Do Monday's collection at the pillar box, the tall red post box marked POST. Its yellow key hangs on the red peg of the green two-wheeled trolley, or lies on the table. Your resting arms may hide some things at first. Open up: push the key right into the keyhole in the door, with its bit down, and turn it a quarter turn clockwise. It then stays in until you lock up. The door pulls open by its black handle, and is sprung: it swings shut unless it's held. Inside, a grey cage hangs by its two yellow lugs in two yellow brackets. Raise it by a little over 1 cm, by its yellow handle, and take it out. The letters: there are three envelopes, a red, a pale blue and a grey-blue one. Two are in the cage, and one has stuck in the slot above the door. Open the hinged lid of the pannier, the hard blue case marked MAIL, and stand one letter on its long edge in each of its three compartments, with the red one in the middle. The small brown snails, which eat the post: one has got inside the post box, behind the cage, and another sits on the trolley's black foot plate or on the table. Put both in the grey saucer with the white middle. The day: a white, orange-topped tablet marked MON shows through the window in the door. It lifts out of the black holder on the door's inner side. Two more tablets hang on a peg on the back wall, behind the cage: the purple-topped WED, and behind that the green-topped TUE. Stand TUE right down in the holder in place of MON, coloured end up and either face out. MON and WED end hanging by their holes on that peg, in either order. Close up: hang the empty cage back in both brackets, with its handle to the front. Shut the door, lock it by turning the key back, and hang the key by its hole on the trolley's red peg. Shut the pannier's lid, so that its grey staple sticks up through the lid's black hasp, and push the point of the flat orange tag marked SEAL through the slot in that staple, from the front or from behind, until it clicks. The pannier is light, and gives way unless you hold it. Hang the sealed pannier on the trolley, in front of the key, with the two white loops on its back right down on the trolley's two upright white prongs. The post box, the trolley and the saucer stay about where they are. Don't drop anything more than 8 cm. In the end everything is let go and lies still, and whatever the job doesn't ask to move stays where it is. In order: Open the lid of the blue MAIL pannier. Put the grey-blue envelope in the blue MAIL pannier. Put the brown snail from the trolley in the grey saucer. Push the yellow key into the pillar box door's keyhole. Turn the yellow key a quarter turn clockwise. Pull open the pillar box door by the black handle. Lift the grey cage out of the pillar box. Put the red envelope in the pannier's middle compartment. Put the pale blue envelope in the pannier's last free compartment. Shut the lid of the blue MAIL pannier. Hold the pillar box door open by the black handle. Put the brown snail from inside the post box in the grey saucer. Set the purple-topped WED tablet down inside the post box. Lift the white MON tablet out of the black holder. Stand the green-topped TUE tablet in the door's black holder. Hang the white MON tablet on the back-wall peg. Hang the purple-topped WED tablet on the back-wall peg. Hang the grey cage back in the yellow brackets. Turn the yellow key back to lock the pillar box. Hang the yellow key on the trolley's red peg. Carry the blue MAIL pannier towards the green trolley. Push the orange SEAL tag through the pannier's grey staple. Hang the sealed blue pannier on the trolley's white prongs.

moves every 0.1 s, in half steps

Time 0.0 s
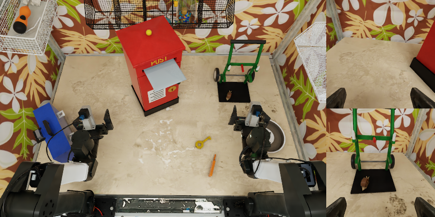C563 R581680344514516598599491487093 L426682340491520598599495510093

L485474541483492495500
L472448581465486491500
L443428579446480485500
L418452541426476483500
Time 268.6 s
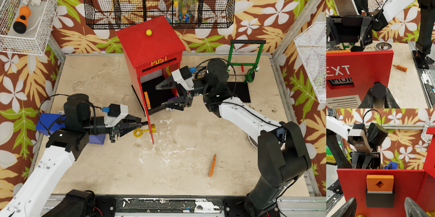C563 R492639330404500471471498596065 L480646313596522518519500402016

R463506490
R468506496
R469504499
R475502500
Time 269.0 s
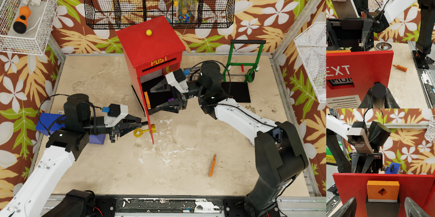C563 R488640328404500470470498595065 L480646313596522518519500402016

R477502501
R477502501
R475504500
R473504498
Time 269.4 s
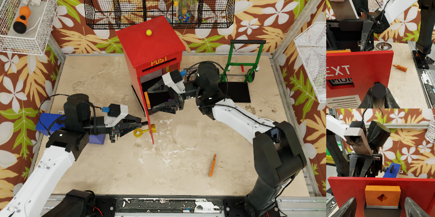C563 R486640328404500471471498596065 L480646313596522518519500402016

R475504500
R481504500
R486502504
R491502503
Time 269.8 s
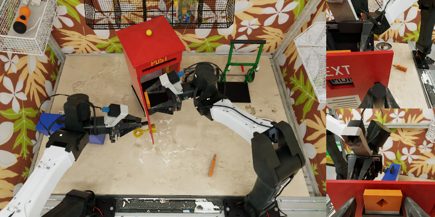C563 R484640328404500471471498596065 L480646313596522518519500402016

R491502503
R491502503
R491502503
R491502503
R491502503
R491502501
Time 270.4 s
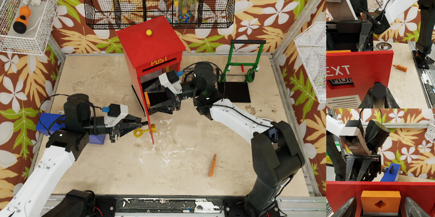C563 R483640328404501472472498596065 L480646313596522518519500402016

R496504501
hold
hold
hold
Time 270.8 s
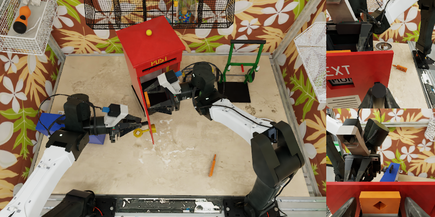C563 R483640328404501472472499596065 L480646313596522518519500402016

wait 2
R500498500501500503495
R500498500501500503495
R500500500501500503495
R501500498500500500495
